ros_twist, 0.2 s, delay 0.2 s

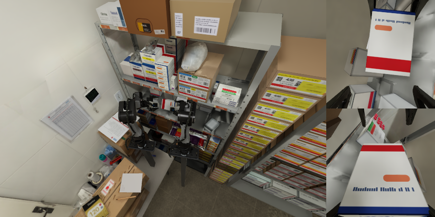R 356 -38 119, 50 79 -35, 63 -6 77, 86. L 353 112 146, 56 -70 -44, -66 -6 -75, 92. Camera -394 -204 1078, 58 21 -78, 21 -97 -11

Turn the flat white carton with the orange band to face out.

right_twist: {linear: {x: -0.020, y: 0.015, z: 0.012}, angular: {x: 0.26, y: 0.15, z: -0.49}}
right_gripper: {position: 0.081}
left_twist: {linear: {x: 0.005, y: -0.009, z: 0.008}, angular: {x: -0.48, y: 0.48, z: 0.19}}
left_gripper: {position: 0.093}
